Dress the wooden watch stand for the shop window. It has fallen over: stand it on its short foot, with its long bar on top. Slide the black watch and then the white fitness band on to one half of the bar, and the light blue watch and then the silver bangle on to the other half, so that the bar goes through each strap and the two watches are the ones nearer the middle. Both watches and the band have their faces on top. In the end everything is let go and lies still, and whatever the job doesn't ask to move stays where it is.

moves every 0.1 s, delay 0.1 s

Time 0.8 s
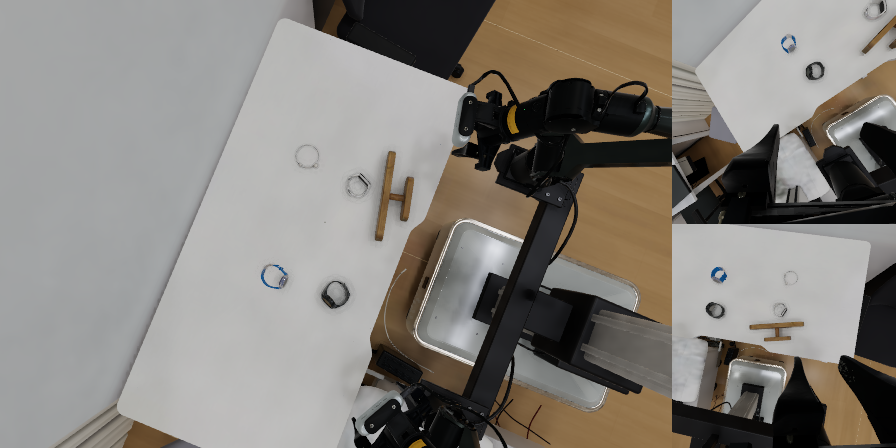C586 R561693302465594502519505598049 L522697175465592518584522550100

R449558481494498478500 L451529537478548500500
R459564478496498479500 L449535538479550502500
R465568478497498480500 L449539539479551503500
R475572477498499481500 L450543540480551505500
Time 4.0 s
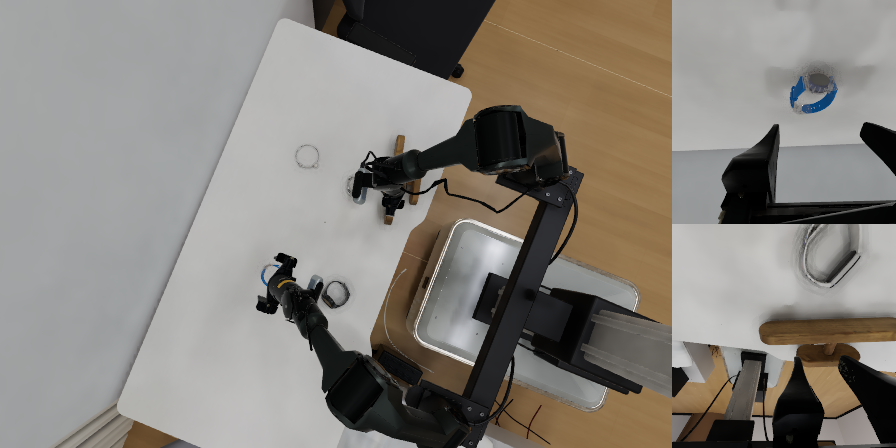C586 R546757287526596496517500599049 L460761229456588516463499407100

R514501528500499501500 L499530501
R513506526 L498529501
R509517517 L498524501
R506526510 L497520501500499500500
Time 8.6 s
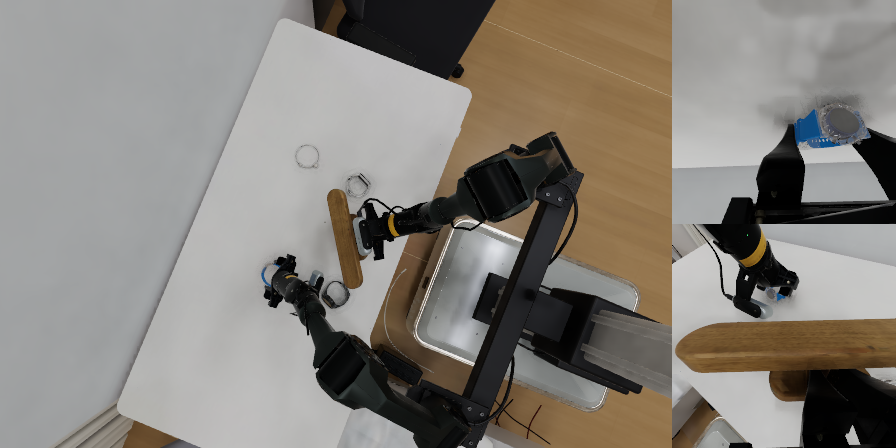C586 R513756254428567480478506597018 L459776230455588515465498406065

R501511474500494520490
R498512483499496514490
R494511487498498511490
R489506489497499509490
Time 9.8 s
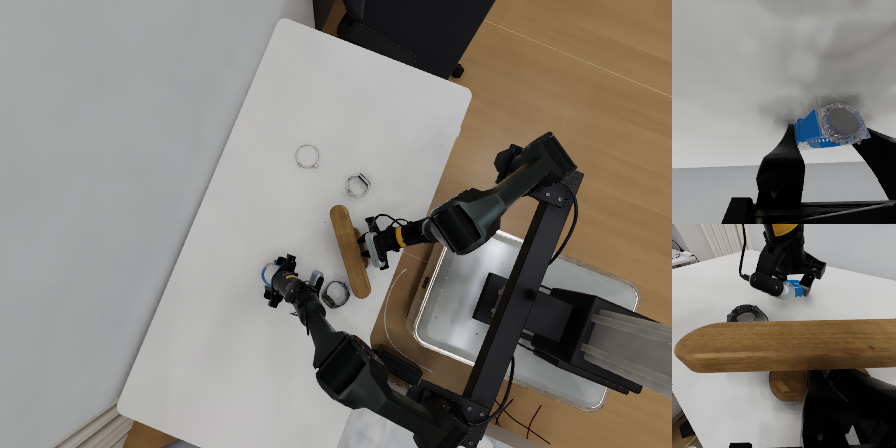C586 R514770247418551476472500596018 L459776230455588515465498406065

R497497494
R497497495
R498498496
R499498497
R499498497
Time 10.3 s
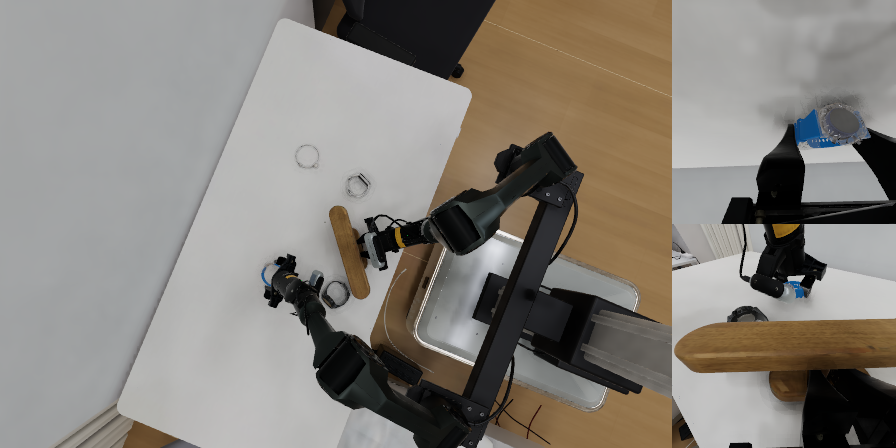C586 R513770247417551475471500596018 L459776230455588515465498406065

R499498498
R499498498
R500498498
R500498499
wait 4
R499499500500500500527
R499499500500500500527
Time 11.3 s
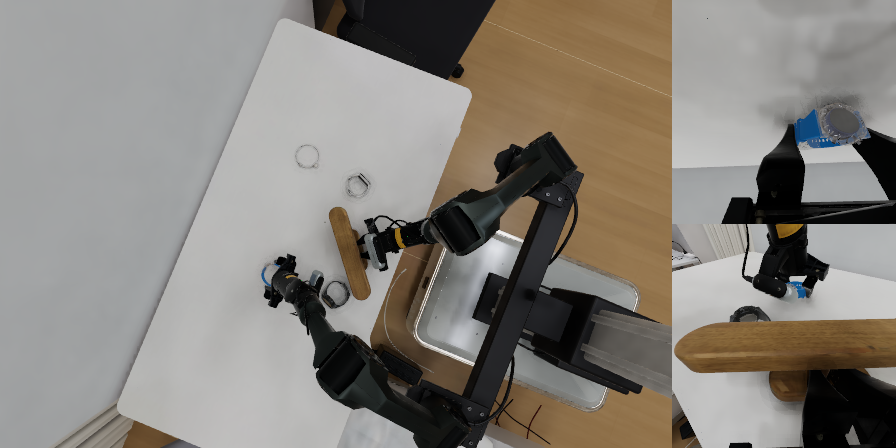C586 R513770246418551475471500596021 L459776230455588515465498406065

R499499500500500500521
hold
hold
hold
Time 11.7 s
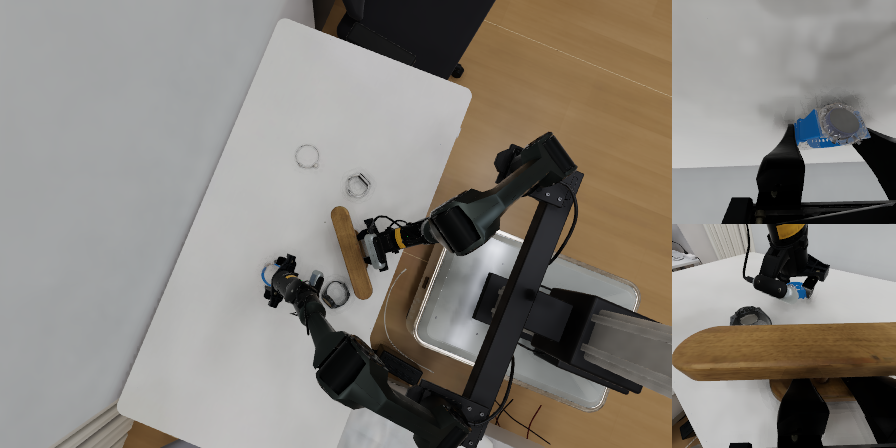C586 R513769246417550474470500595044 L459776230455588515465498406065

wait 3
R506502502501501498500
R511504504501501496500
R522504508502501493500
R531505511503501489500
R537497514505501486500
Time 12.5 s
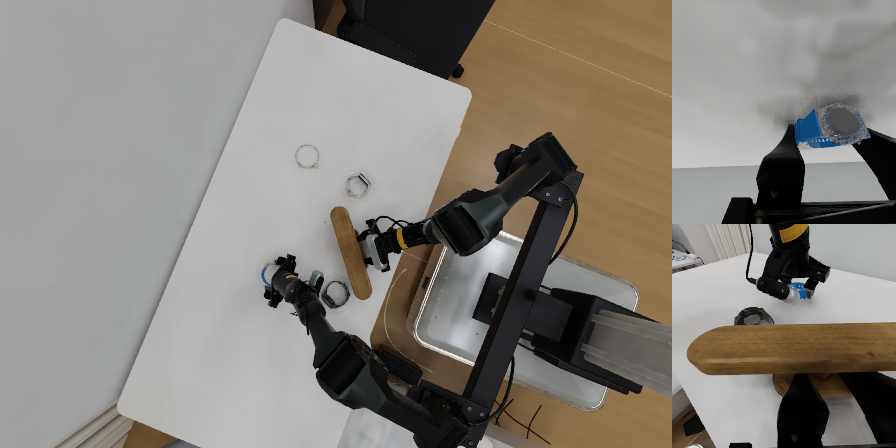C586 R516768246419552474470501595044 L459776230455588515465498406065

R538489514506501484500
R530479512505501486500
R524476511504501487500
R519481509504501490500
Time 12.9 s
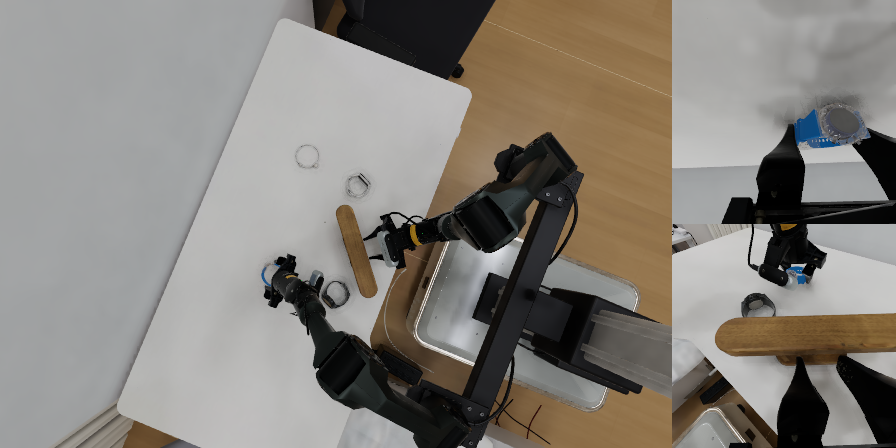C586 R526762249427564476470501595044 L459776230455588515465498406065

R516488508504500492500
R512498507503500494500
R510503507503500495500
R508506506503500497500
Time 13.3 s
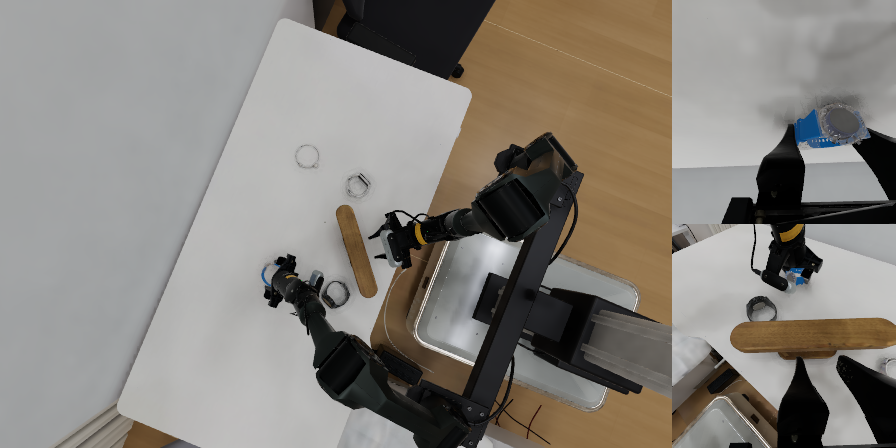C586 R528756250431569477470502595044 L459776230455588515465498406065

R507506506502500497500
R507506506502501497500
R507506505502501497500
R505505505
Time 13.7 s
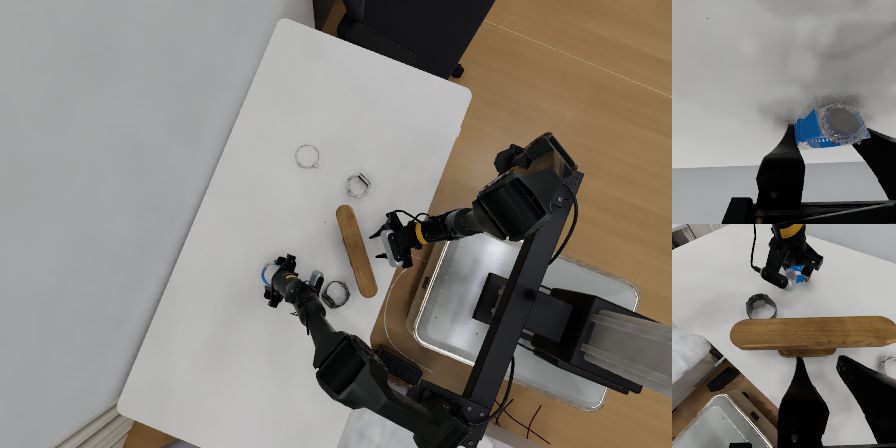C586 R529756250432570478470501595044 L459776230455588515465498406065

R503503503
R502502501
hold
hold
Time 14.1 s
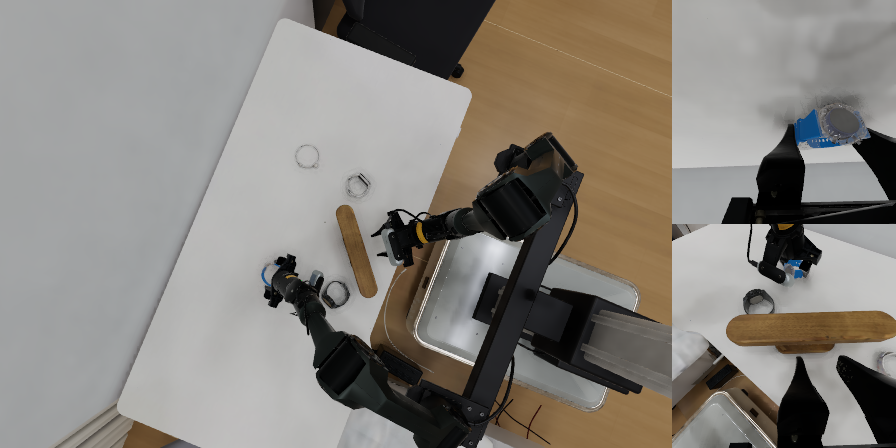C586 R530757251433571479471500596044 L459776230455588515465498406065

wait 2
R494492505498501501540
R487483511497502502540
R473473524495505504540 L500489500
R461468535495508506521 L500478500
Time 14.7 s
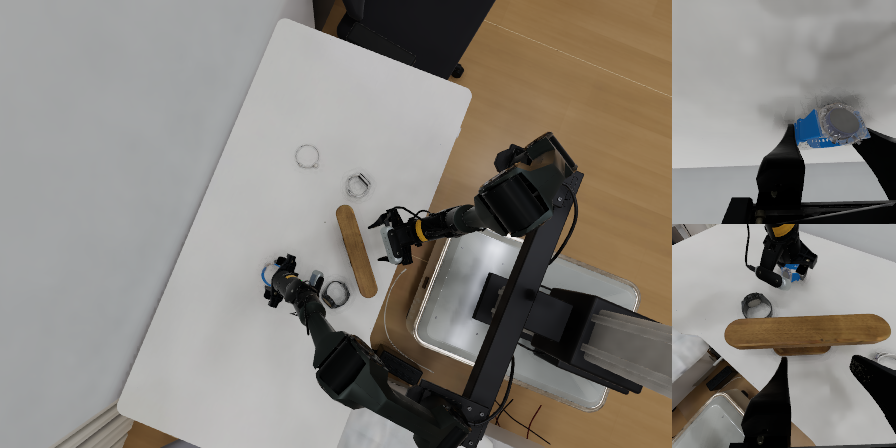C586 R528755253432570479472501596085 L459776230455588515465498406065

R451473548496512506508 L503465514509492498490
R445480555497514505500 L504453529519484496490
R442488561498515504500 L507456546530475492490
R444494565499515504500 L511463555536470489490
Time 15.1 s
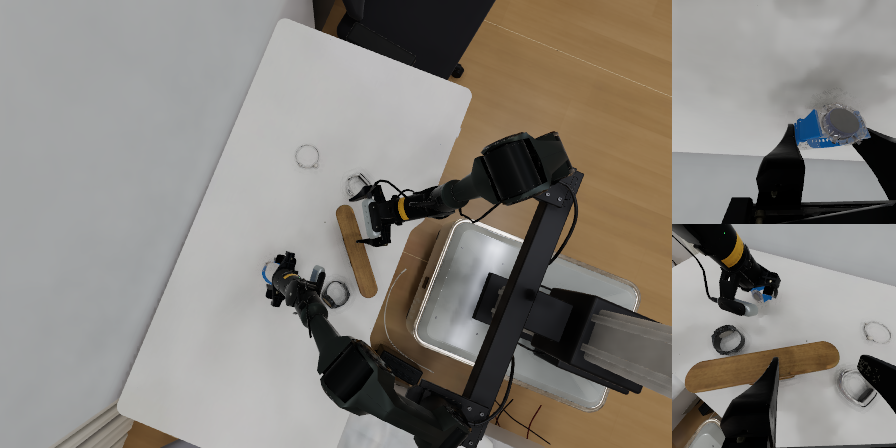C586 R513748269426566487486504599099 L461768234457588518476508403065

R449501569500515503500 L514472559538467485490
R455508571501514501500 L514473561539466482490
R460514574501514500500 L514472560539466479490
R464517575502514500500 L516473559538466477490
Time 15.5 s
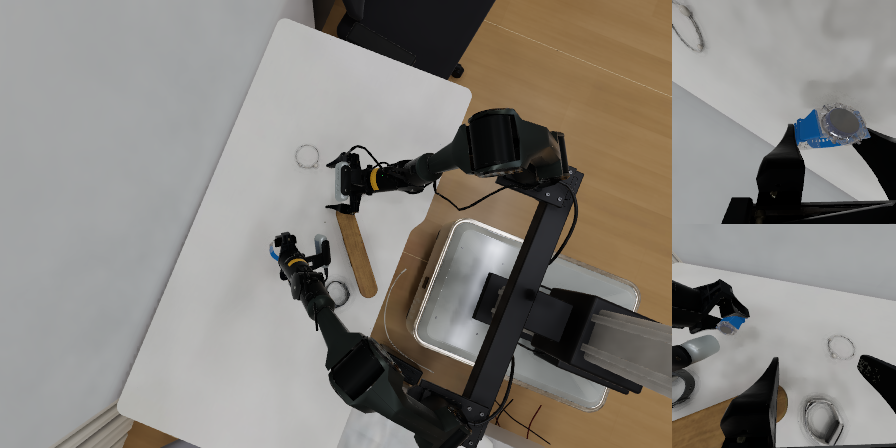C586 R497748292423564501503503600099 L467762251462585536515544412065

R470519572502513500500 L519476557537467473490
R475519567502511500500 L520478556536468471490
R481519556502508500500 L523479555534470468490
R485519548501506500500 L525480553533472466490
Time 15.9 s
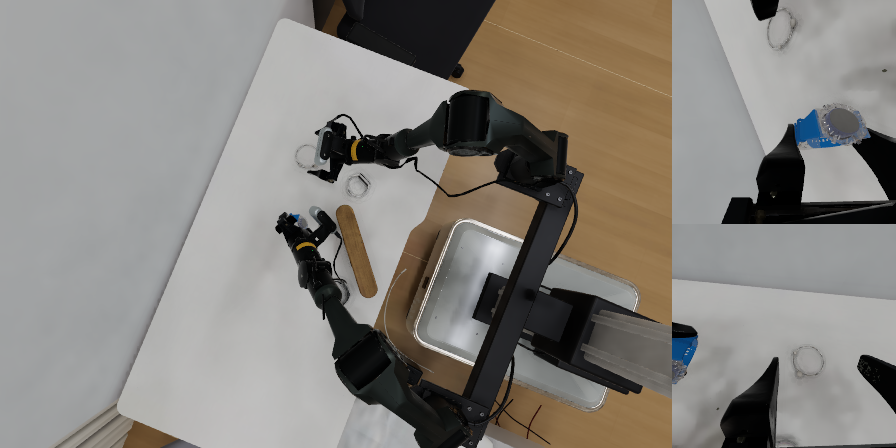C586 R487755314425564513519502598099 L474758268467578553560561447065

R489518533501504500500 L527481551531473464490
R491516523 L528482549530475463490
R494509512 L529484547529475460490
R495503507 L530485545528476459490
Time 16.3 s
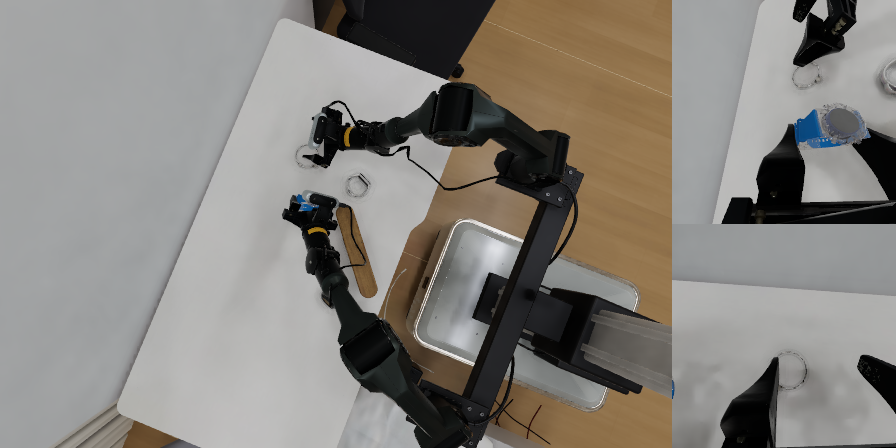C586 R485761324426565517523500597099 L484756282477571567590541488065

R496500504 L532490542525477456490
R496499504 L533493539523478455490
R496499504 L533500525519481459490
R496498504 L531506513516484464490
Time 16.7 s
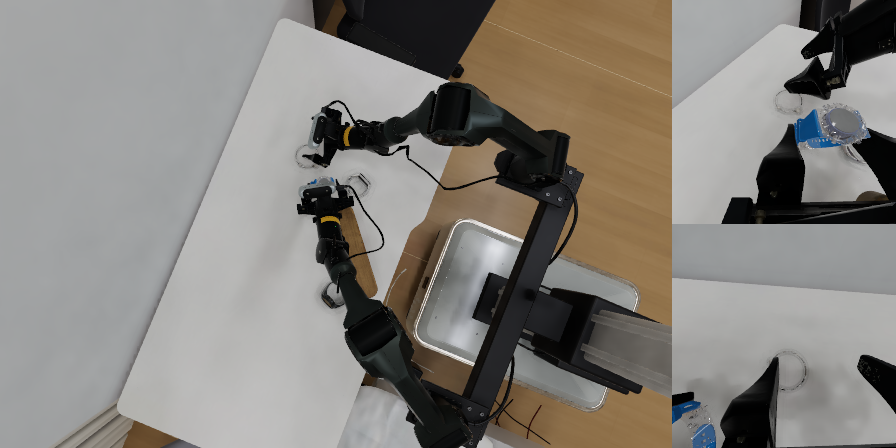C586 R485762325426565517523500597099 L495758293489562577598494519065

R497498504 L522505494511490478490
R499499503 L515504479507494489490
L509498477505498497490
L503493480504499500490
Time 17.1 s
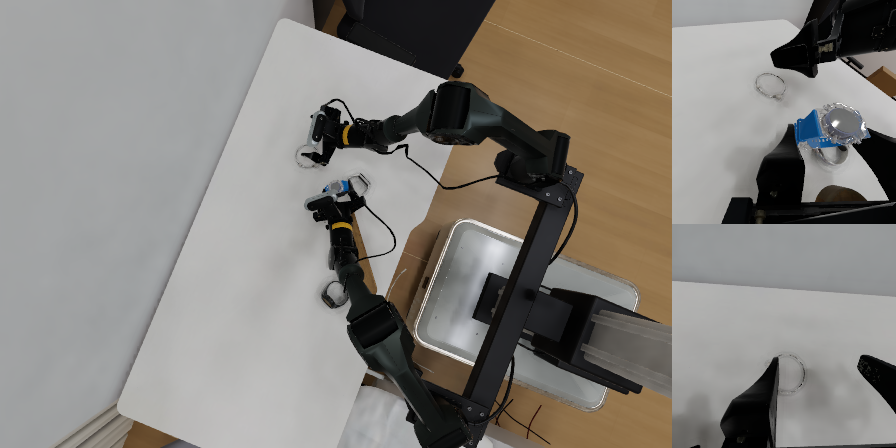C586 R484762326426565517523501597099 L504763291494557582590468529065

L498495486
L496496492
L495495497
L495495498
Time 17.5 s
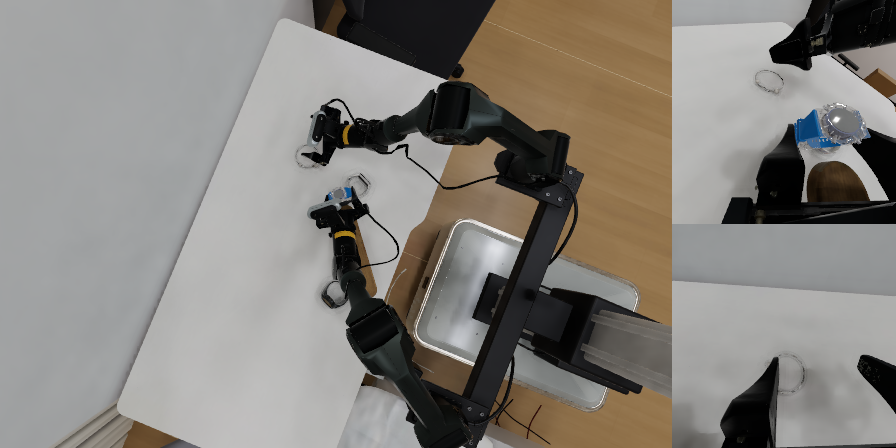C586 R484762326426565517523501597099 L506762287494555583590467528065

L495496498
L495496498
L495496499
L496496500
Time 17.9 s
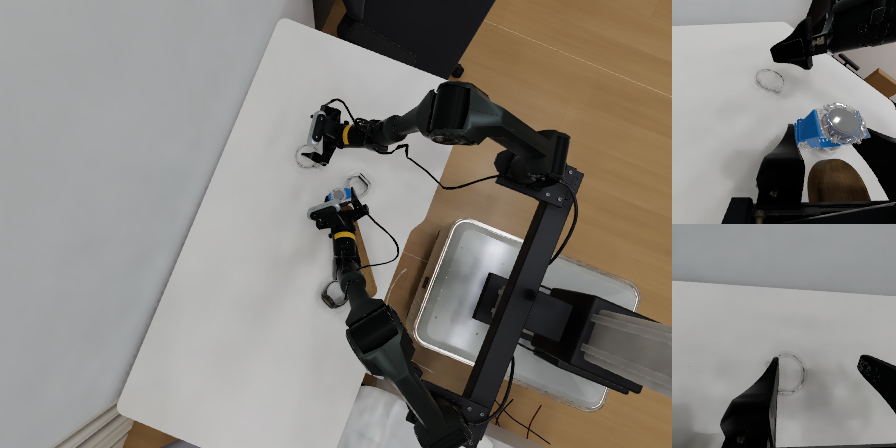C586 R484762326426565517523501597099 L505762286494556583590467528065

L497496501
L498496501
L499496502
L499496502
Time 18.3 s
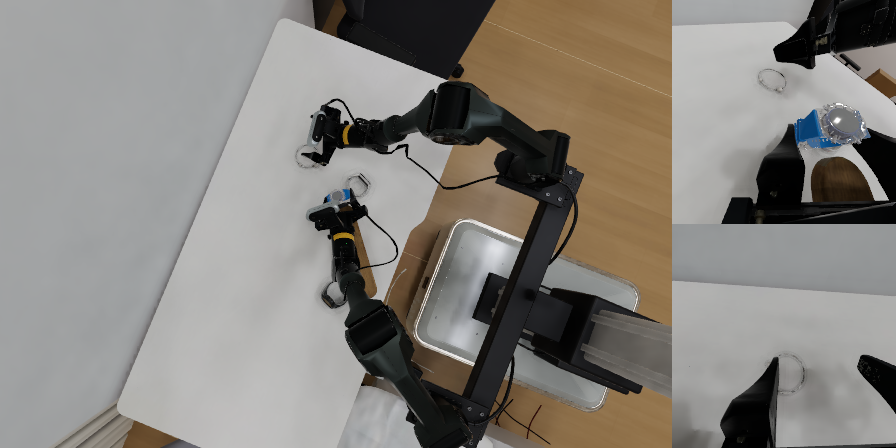C586 R484762326426565517523501597099 L505762286494556583590467529065

L499496502
L500496502
L500497502
L500497502
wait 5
R500500492 L501500498501499498490
R500500484 L502500495501499497490
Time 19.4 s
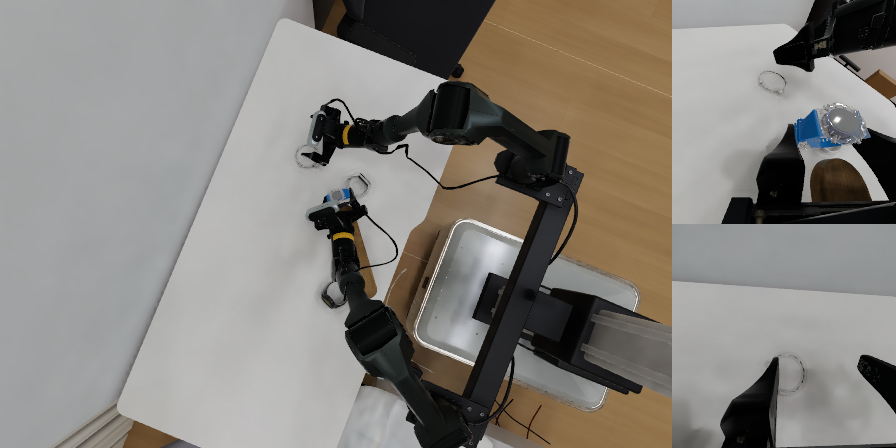C586 R484762326425564517523501597099 L504761286493555583590467529065

R500501473 L505501487501499497490
R502502464 L506503479500499497490
R500512472 L507504472
R497520484 L508503469
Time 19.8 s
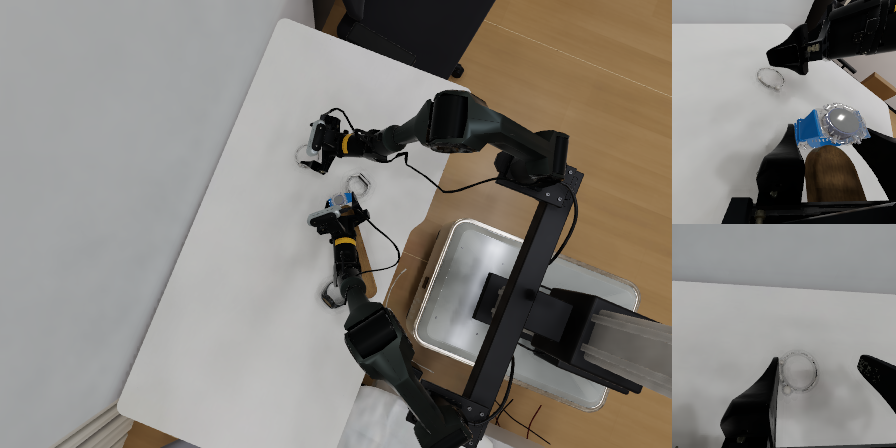C586 R483762318425564517523501597099 L506761282495554584589464529065

R494525495 L509502467
R492526500 L509502467
R492523500 L509502467499500502490
R494520499 L509502466
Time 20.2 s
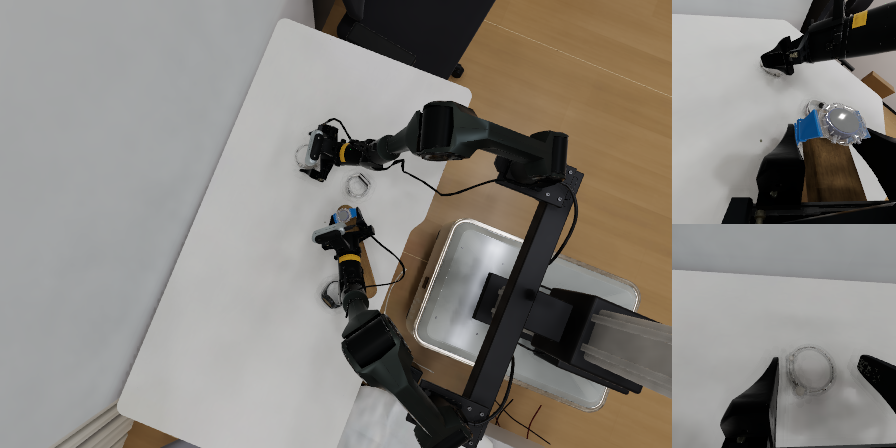C586 R482770316426565517523501597099 L510761272495554584589464529065

R497517499 L508502470498500506490
R498514498 L507502473497499509490
R499511498 L505502482497499511490
R499509498 L503503490497500510490
